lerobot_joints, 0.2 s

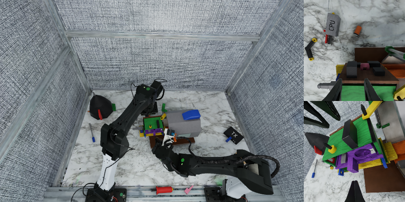R joints 70 94 48 12 42 59, 252 45 137, 85 33 -41, 8 -85 -51, 0. L joints -30 121 125 -84 -8 -37, 390 98 189, 24 3 -97, 11 -99 0, 35. Camera -92 98 900, 63 -3 -78, -1 -100 3
{"right_j1.pos": 69.7, "right_j2.pos": 93.8, "right_j3.pos": 47.7, "right_j4.pos": 12.1, "right_j5.pos": 42.4, "right_j6.pos": 59.4, "right_grip.pos": 0, "left_j1.pos": -30.5, "left_j2.pos": 121.0, "left_j3.pos": 125.4, "left_j4.pos": -83.5, "left_j5.pos": -8.4, "left_j6.pos": -36.7, "left_grip.pos": 38}

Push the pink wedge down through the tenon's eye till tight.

{"right_j1.pos": 71.7, "right_j2.pos": 93.4, "right_j3.pos": 48.0, "right_j4.pos": 9.2, "right_j5.pos": 42.8, "right_j6.pos": 60.8, "right_grip.pos": 0, "left_j1.pos": -30.5, "left_j2.pos": 121.0, "left_j3.pos": 125.4, "left_j4.pos": -83.5, "left_j5.pos": -8.4, "left_j6.pos": -36.7, "left_grip.pos": 39}
